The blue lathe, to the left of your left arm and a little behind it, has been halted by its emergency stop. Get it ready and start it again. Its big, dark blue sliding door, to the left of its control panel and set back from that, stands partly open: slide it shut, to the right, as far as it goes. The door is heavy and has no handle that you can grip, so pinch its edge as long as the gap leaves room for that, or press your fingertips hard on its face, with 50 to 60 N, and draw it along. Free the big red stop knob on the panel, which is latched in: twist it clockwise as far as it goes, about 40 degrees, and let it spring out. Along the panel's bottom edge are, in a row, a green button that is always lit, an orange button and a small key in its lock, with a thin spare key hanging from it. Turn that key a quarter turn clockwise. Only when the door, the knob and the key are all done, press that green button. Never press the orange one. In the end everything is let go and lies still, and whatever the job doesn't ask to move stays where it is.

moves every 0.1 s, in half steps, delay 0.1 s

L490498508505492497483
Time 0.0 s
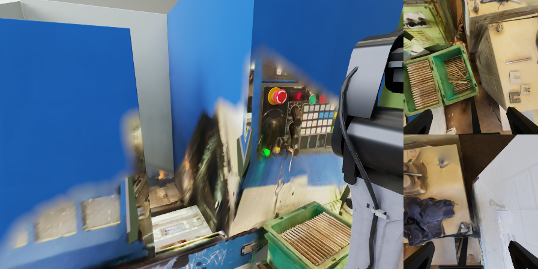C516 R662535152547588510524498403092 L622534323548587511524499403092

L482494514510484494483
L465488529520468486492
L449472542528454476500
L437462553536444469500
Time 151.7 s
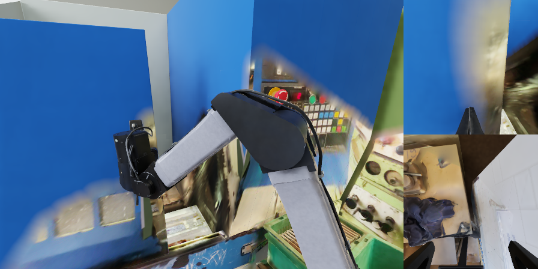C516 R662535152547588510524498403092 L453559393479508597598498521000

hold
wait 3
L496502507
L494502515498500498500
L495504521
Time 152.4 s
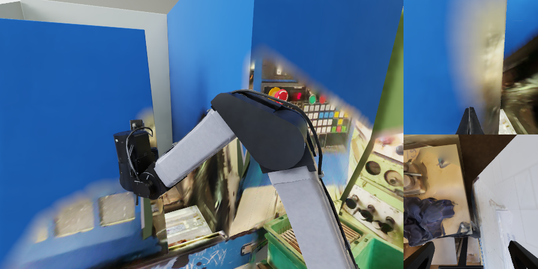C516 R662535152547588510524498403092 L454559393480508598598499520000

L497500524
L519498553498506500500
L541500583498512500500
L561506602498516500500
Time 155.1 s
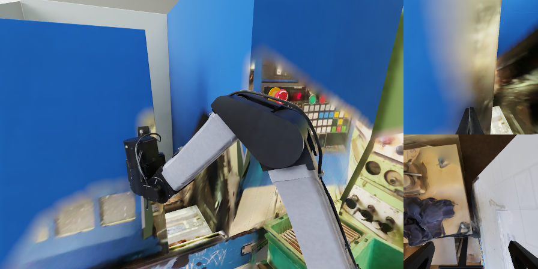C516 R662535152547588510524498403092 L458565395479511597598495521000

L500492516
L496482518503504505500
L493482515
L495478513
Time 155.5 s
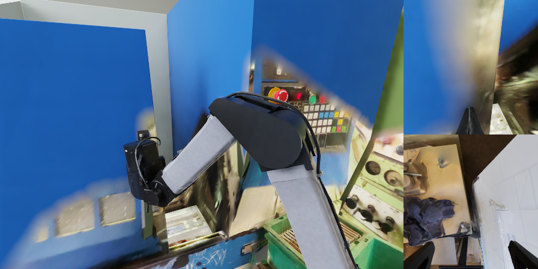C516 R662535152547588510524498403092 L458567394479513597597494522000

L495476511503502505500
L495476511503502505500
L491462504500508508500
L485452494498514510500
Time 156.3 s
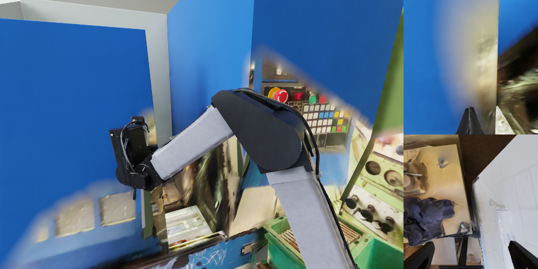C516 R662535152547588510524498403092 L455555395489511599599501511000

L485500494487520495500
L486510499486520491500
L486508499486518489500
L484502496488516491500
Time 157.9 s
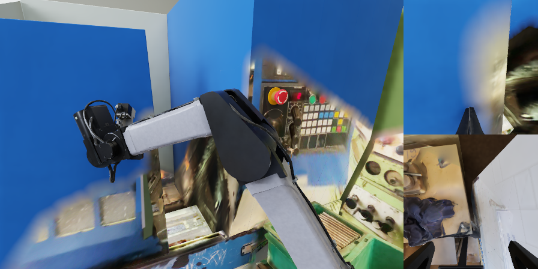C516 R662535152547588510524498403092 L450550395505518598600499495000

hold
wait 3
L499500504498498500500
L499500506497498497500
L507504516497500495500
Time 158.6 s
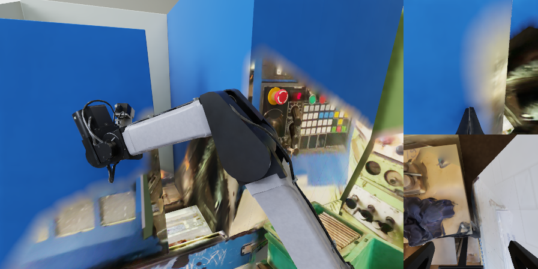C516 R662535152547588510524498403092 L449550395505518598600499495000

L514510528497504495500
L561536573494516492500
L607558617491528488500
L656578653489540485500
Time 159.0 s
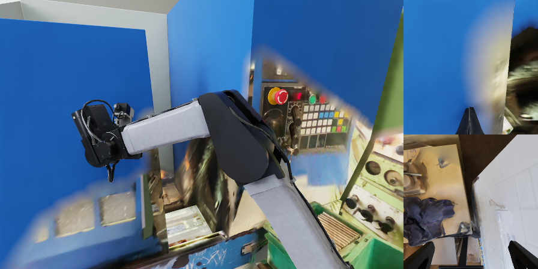C516 R662535152547588510524498403092 L450550395507518598600498493000

L700596685486550482500
L500500500500500500500
L500500500500500500500
L486498499499494504500
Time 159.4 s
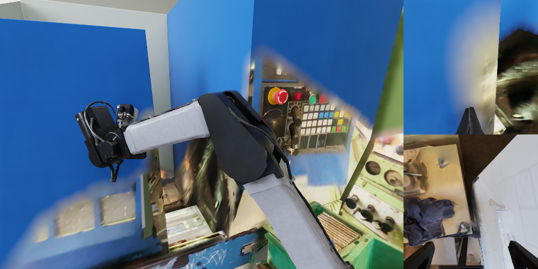C516 R662535152547588510524498403092 L453551397513517598599495488000

L485498501499496504500
L485498501499496504500
L488500499
L494504501
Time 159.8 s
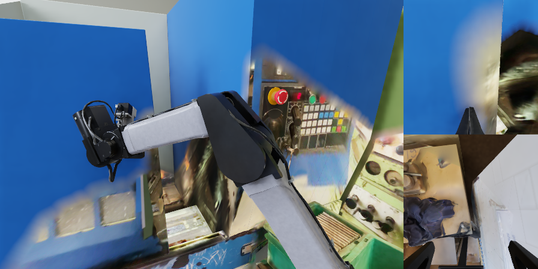C516 R662535152547588510524498403092 L452550396512517598599496488000

L496504501
L496504501
L502502482500490502500
L511498461503484505500
L527476447511470513540
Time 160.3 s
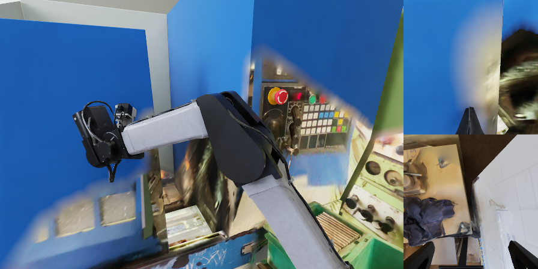C516 R662535152547588510524498403092 L452552395511518598599496490000

L538424441523460526540
L538356468535452543540
L532314495543448553520
L526310512546444551512
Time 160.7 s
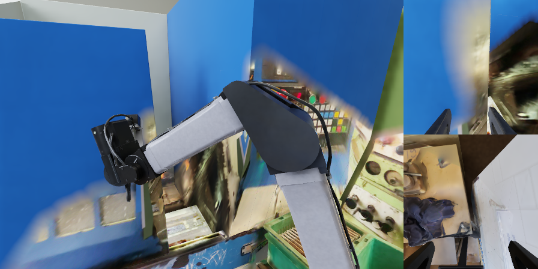C516 R662535152547588510524498403092 L456553387490515598600500510052

L536326523545444545500
L533342524544442539500
L525348516545438537500
L517354514545436537500
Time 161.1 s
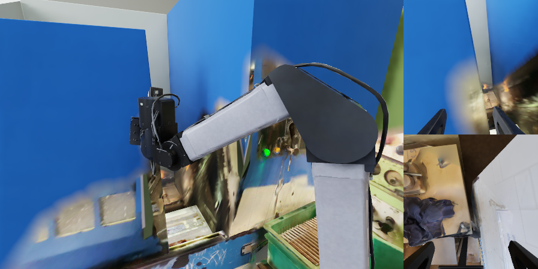C516 R662535152547588510524498403092 L462534393467496594593517534058

L513358513545434537500
L511362517547432537500
L506360518546432539500
L501358521548432542500
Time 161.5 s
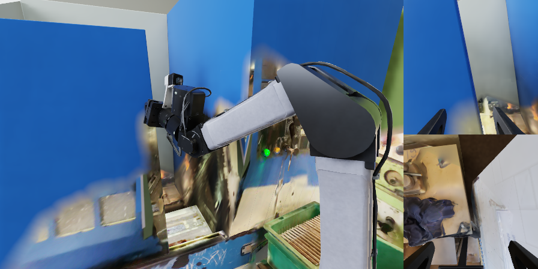C516 R662535152547588510524498403092 L465520402445477580577523559058

L497374520546430539500
L500386516545432535500
L506392512544436533500
L509406498539446527500
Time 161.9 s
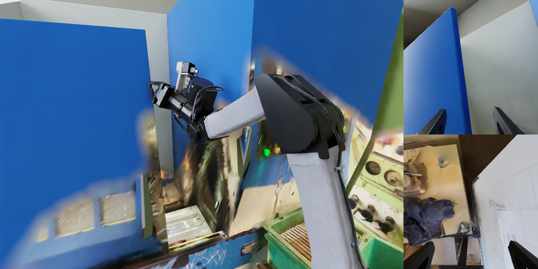C516 R662535152547588510524498403092 L464506412432453556552524582058

L511420486534456522500
L512444474526470514500
L512462474518482510500
L515474479513492505500
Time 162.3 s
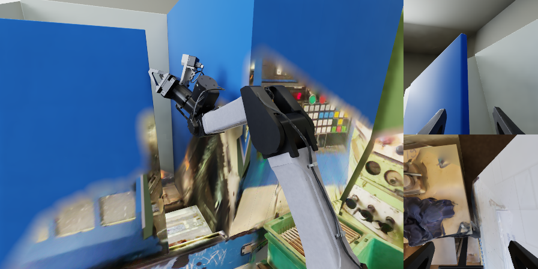C516 R662535152547588510524498403092 L464497414428441536532519593058

L516478485511498505500
L516482491509500504500
L518482492509500504500
L515484495507502504500
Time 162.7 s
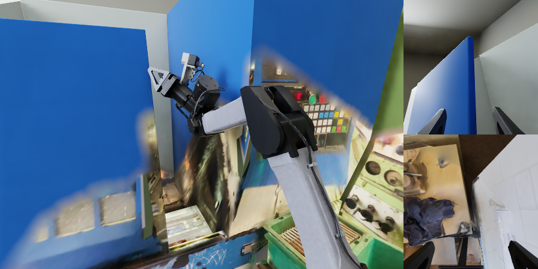C516 R662535152547588510524498403092 L464496412428439532528517594058

L513488497
L507492497
L502494498
L502496498
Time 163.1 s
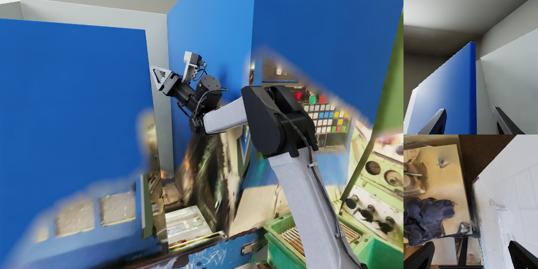C516 R662535152547588510524498403092 L465495412428437531528514595058

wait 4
L489500504500500500491
L476502507500500500491
L463504510500500500495
L448518519
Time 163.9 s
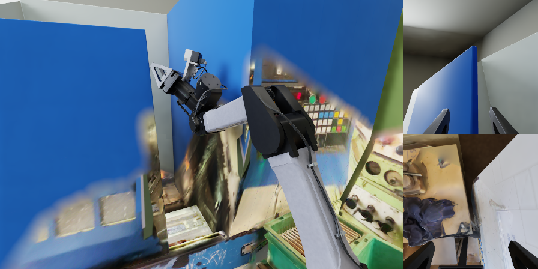C516 R662535152547588510524498403092 L465492412429436529528512595050

L443534526493502496500
L436542527489502493500
L448538521489502493491
L465530519491502494491
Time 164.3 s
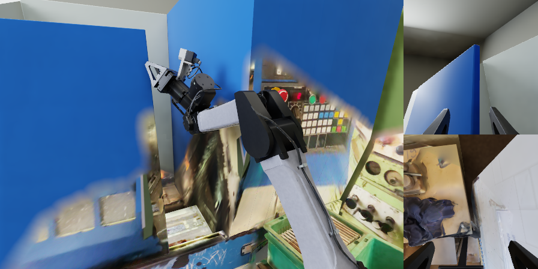C516 R662535152547588510524498403092 L460492413430435528528511595048

L476526517491504496500
L478526515493504496500
L478528515493504496500
L478528514493502496500
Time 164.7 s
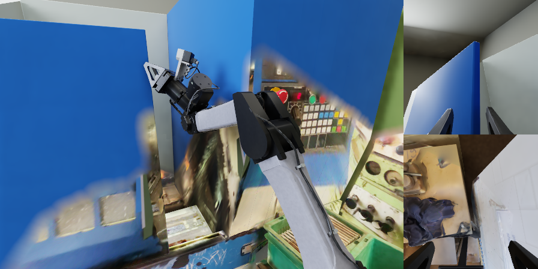C516 R662535152547588510524498403092 L459492414430435529528512595042

L479526512493502496460
L484518507495500497460
L493508505497500497481
L493516503492500498489
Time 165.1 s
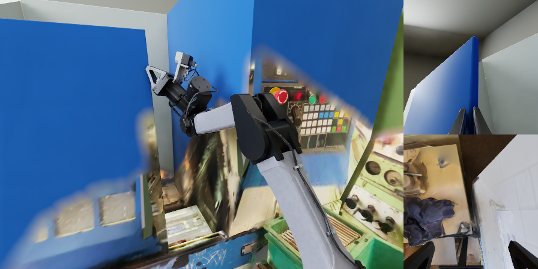C516 R662535152547588510524498403092 L459494414430434528529510595006

L486522509487500495500
L486522509487500495500
L486522509487500495500
L486522509487500495500
L486522509487500495500
L486522509487500495500
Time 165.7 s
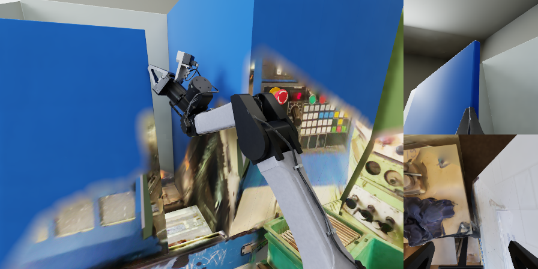C516 R662535152547588510524498403092 L460493413431434528529509595000

L486522509487500495500
L486524509487500493500
L486524509487500493500
L486524507489498493500
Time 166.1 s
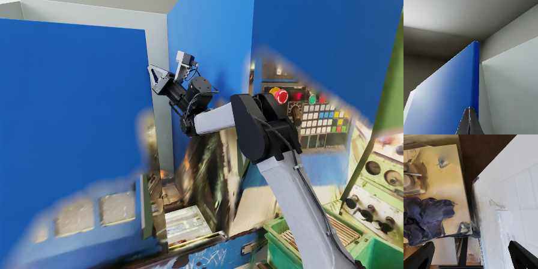C516 R662535152547588510524498403092 L460493413431433528529510595000

L486524509489498493500
L486524507489498493500
L486524507489498493500
L486524507489498493500
L486524507490498491500
L486524507490498491500
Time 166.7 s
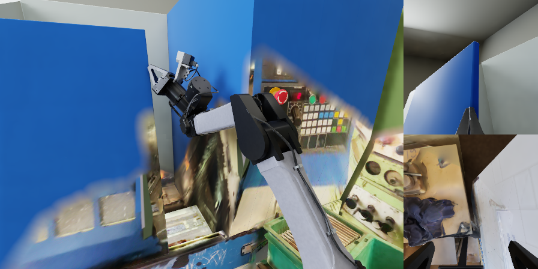C516 R662535152547588510524498403092 L460493413432433529530510595000

L504516501490498491540
L521508497492498492540
L523498491497496495539
L529464480510498502516
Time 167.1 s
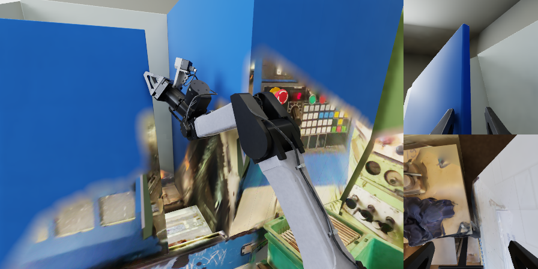C516 R662535152547588510524498403092 L458500416428440535530518593043

L526452477513490507508
L524444475516484512500
L520444476515474514500
L516442475517468516500
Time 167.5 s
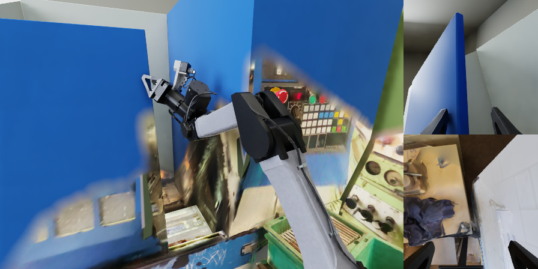C516 R662535152547588510524498403092 L457502416426443536528523593054

L509448479519472517500
L501462486519478515500
L497466485520486513500
L494464482520490513500
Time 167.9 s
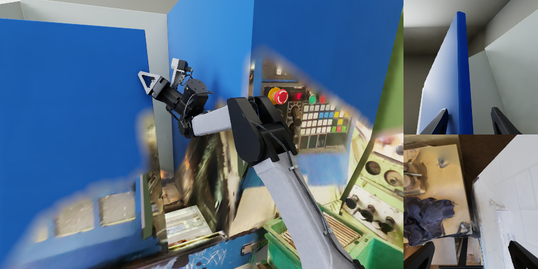C516 R662535152547588510524498403092 L454500416424441527516523596054

L505468487516494512500
L509472488516496510500
L515476489514498509500
L517476489514498509500
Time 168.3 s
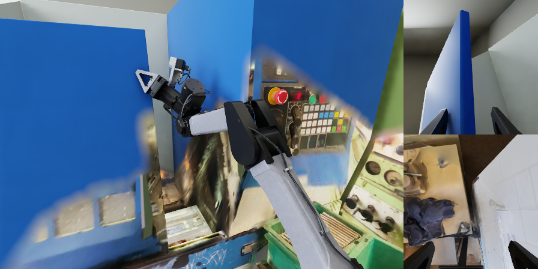C516 R662535152547588510524498403092 L452499416424440525514522597054

L517476489514498509500
L517476489514498509500
L519478488514498509500
L517480488512498509500
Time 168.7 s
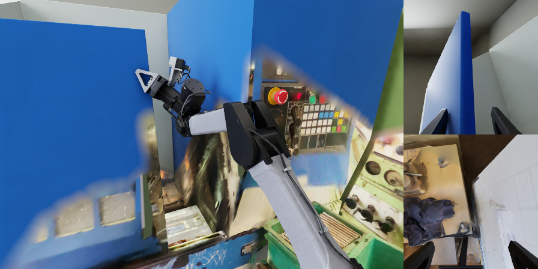C516 R662535152547588510524498403092 L452498416424439524513521597054

L515480487511498507500
L511482486509498506500
L509482486509500504500
L507486489507500504500
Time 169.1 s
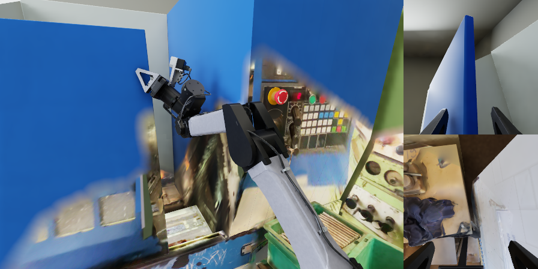C516 R662535152547588510524498403092 L452497415426437522512519597054

L504490493
L503494497
hold
hold
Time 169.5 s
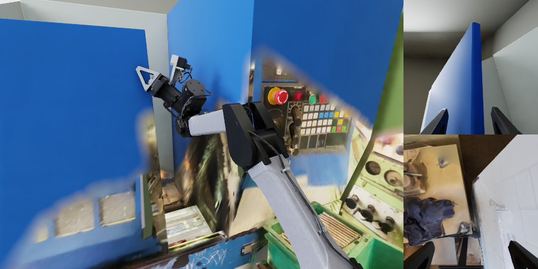C516 R662535152547588510524498403092 L453496414427435519511516598054

hold
L500500502498500500460
L500500502498500500460
L500500502498500500465
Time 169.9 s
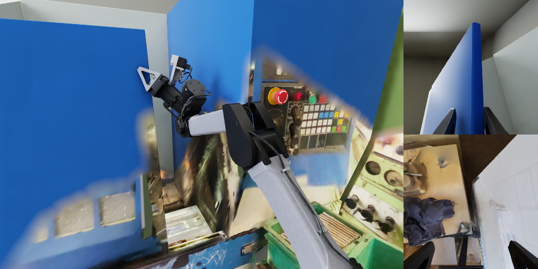C516 R662535152547588510524498403092 L453496414427435519511517598031

L500500500502504498473
L500500500502504498473
L500500500502504498473
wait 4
L519494517502510502490
L538488531501516504490
L558484544500522508490
L575478558499528512490
L588476565499532514490
L598472572498536516490
L605470577498538516490
L613468581498540518490
L617470582498540518490
L619470582498540518490
L624470586496540518490
L630470587496540518490
L636472588496540518490
L643472592496540518490
L649472594496538518490
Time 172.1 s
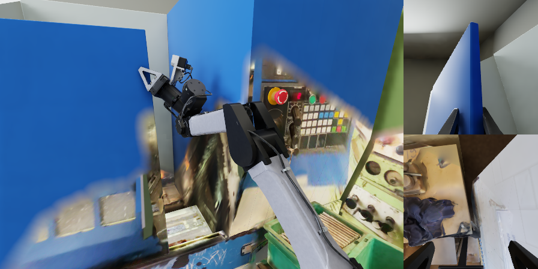C516 R662535152547588510524498403092 L454496414426435520510518598027

L653474594498538518490
L653474592496538518490
L649476592496538518490
L646476589496538518490
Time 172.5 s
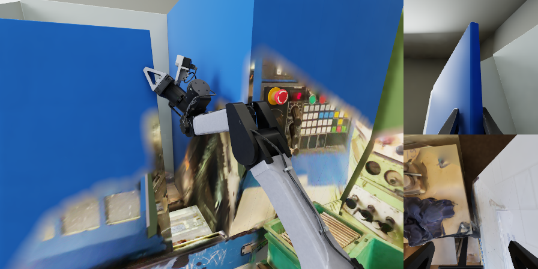C516 R662535152547588510524498403092 L457496416426435519509518598027

L642476586496536518490
L635478584496536518490
L627478580496536518490
L622478577496536518490
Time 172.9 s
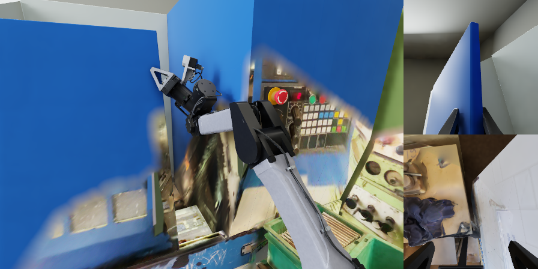C516 R662535152547588510524498403092 L462496418426435519509518598027

L618478576496536518490
L612478575496536518490
L611478572496536518490
L609478572496536518490
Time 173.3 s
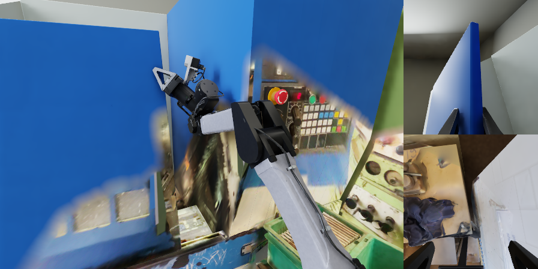C516 R662535152547588510524498403092 L463496418426435519509518598027

L609478572496536518490
L609478572496536518490
L609478572496536518490
L609478572496536518490
L609478572496536518490
L609478572496536518490
L609478572496536518490
L609478572496536518490
L609478572496536518490
L609478572496536518490
L500500500500500500490
hold
L507498506
L507498506
L528494521499510504490
L551488538498516508490
L572484551495522511490
L592480566494530515490
L608476576494534517490
L626474586493538521490
L635472590493542523490
L646470597492544525490
L650470598492544525490
L654470599492544525490
L656472599492544525490
L656472599493544523490
L654474597493542523490
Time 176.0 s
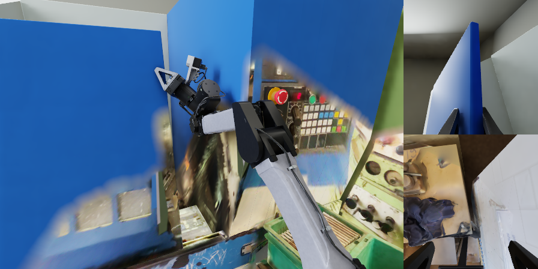C516 R662535152547588510524498403092 L465496419426435519509518598027

L651474594493542523490
L645476591493540523490
L640476587493540523490
L634478586493538523490
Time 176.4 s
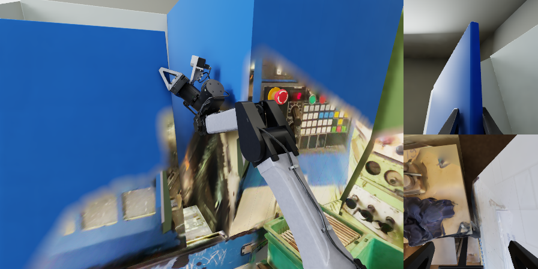C516 R662535152547588510524498403092 L468496420426436519509518598027

L629478583493538521490
L621478579493536521490
L616478576493536521490
L583484558496528518490
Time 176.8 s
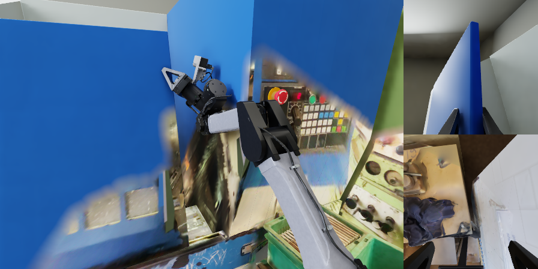C516 R662535152547588510524498403092 L470496421426436519509518598027

L555488539497520512490
L528494521498510508490
L500498500500502502490
hold
L505498505
L505498505
L505498505
L505498505
L505498505
L505498503
L505498505
L503498503
L503498503
L503498503
L503498505
L503498503
L503500503500504502540
L503500503500504502540
L502498500498500502534
L498492491498490502505
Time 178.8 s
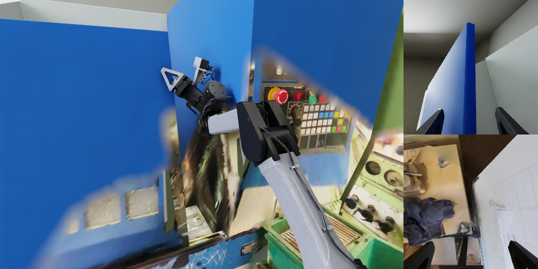C516 R662535152547588510524498403092 L471497423428435522515517597066

L496492489496488499500
L496492489496488499500
L496492489498488500500
L496492489498490500500
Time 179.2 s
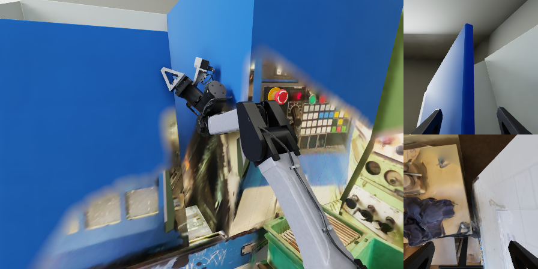C516 R662535152547588510524498403092 L471497423428435523514518597069

L499494487501502496500
L500496490502514492500
L502498490502524490500
L504494491505532489500
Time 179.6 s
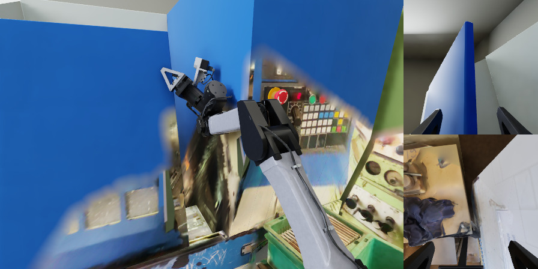C516 R662535152547588510524498403092 L471497422427436524514519597069

L507494495505540489500
L506500499505544489500
L502506500503544488500
L498510502501544488500
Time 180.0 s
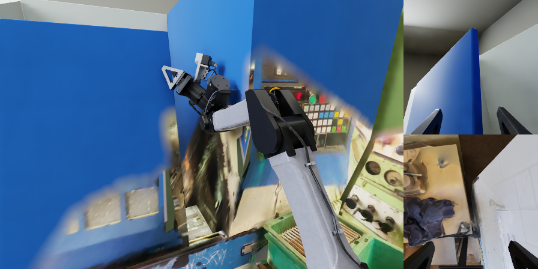C516 R662535152547588510524498403092 L473495420428439533530516594069

L500512502501544486500
L502512502499544485500
L509522490497548479500
L514532476492550472500
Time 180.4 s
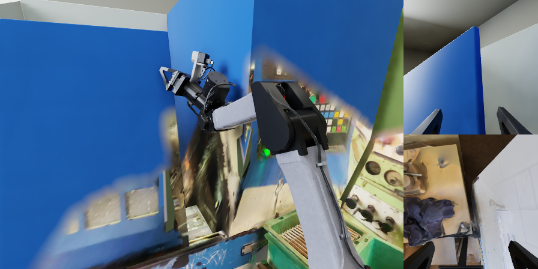C516 R662535152547588510524498403092 L473496419431444546547514587069

L520546459486554464500
L523550452483558457500
L522578448478560454460
L520608449474562451460
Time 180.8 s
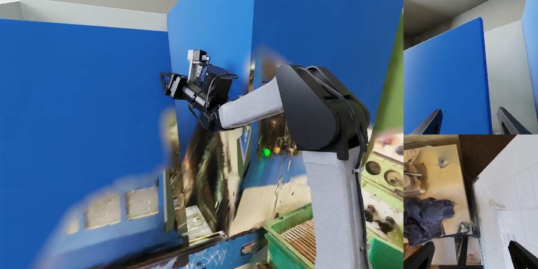C516 R662535152547588510524498403092 L475501411436458564566512574059

L512644456466558449460
L509666461462554450470
L511672468459554454481
L515670469460556458500
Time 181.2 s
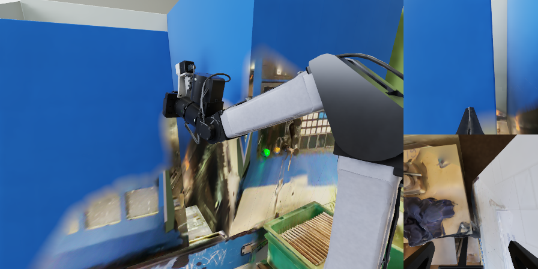C516 R662535152547588510524498403092 L474519401446483582583507556000

L517658477459558464500
L520650486460560468500
L516632510465554475500
L507622530468546480500
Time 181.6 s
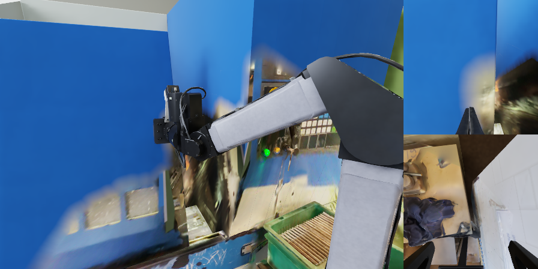C516 R662535152547588510524498403092 L473539396466507594594502534000

L502578544478532487500
L496540544489520493500
L497520530495512495500
L496518518497508495500
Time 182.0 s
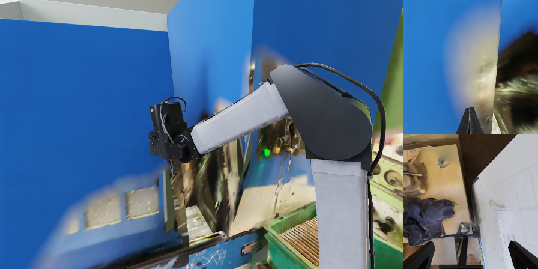C516 R662535152547588510524498403092 L472549401479519596598500521000

L502522511497506493500
L502524511497506493500
L502524511499506496500
L502522511499506496500
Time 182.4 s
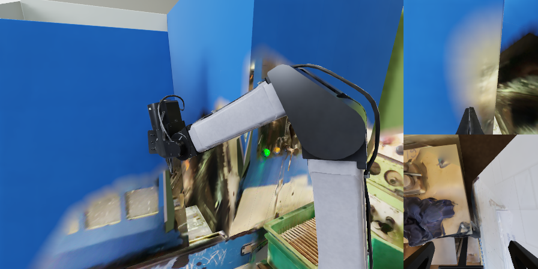C516 R662535152547588510524498403092 L472549402480520596598499520000

L502518509
L501504504
L501496504
L502492502
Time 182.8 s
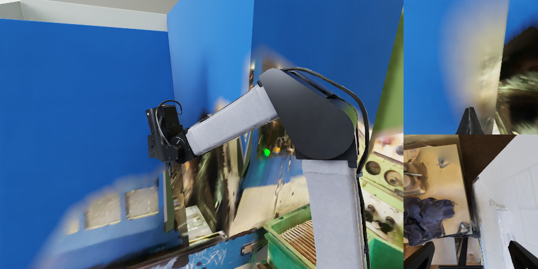C516 R662535152547588510524498403092 L472553402483522596598497518000

L500494502
hold
hold
L497498503
L496498507502502502500
